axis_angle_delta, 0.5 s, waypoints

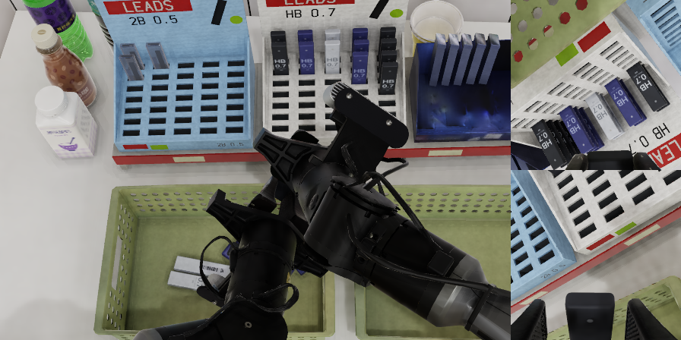R 340 39 223, 65 21 -73, -29 -82 -49, 34. L 315 75 176, 89 -2 -46, 28 82 49, 19. Camera -3 -3 879, 44 14 -89, 10 -99 -10

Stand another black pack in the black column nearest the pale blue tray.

right position: -0.1 0.0 -0.6; rotation: -0.07 0.98 -0.18 0.7; gripper: 3.5
left position: 0.0 0.1 0.0; rotation: 0.06 -0.01 1.00 0.1; gripper: 1.2
